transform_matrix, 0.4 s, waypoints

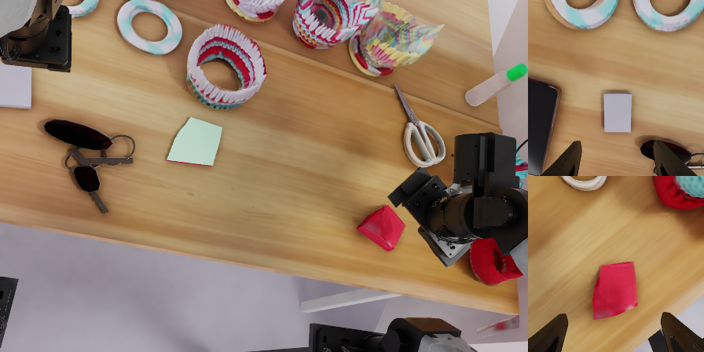R 210 -329 91, 27 -24 -93, -64 -77 1, 88. L 292 272 91, 23 5 -97, 22 -98 0, 66. Camera -62 200 710, 38 -37 -85, 8 -90 42
right matrix: 0.720 -0.637 0.274 0.210 -0.592 -0.771 -0.235 -0.329 0.361 0.007 -0.933 0.091; gripper: 0.088
left matrix: 0.948 0.215 0.233 0.292 0.208 -0.977 0.053 0.272 0.239 -0.002 -0.971 0.091; gripper: 0.066

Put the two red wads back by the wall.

done
